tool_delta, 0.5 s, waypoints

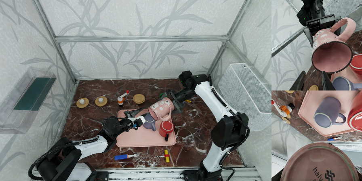R 163 659 434, -71 70 -11, 55 44 -72, 84. L 40 650 391, 82 -9 56, 48 64 -60, 30. Camera 889, 0 77 64, 100 0 0

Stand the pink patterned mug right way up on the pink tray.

R502502502499499501459 L511496522501501507499
